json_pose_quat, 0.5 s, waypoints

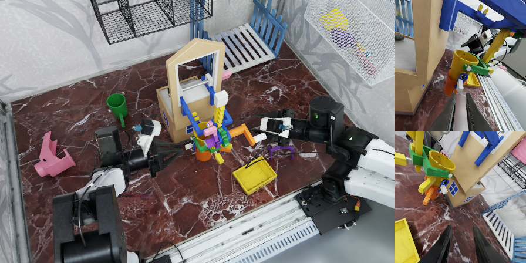R 229 -154 168, 69 63 -35, 69 -45 56, 37. L 253 85 148, -7 -99 -12, -94 2 35, 19. Camera -105 181 857, 47 -21 -86, -40 -92 0
{"right": {"position": [0.229, -0.154, 0.168], "rotation": [0.027, -0.633, -0.522, -0.571], "gripper": 0.037}, "left": {"position": [0.253, 0.085, 0.148], "rotation": [0.559, 0.600, -0.445, 0.359], "gripper": 0.019}}

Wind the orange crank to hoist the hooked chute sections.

{"right": {"position": [0.203, -0.148, 0.243], "rotation": [-0.059, -0.407, -0.624, -0.665], "gripper": 0.038}, "left": {"rotation": [0.559, 0.600, -0.446, 0.359]}}
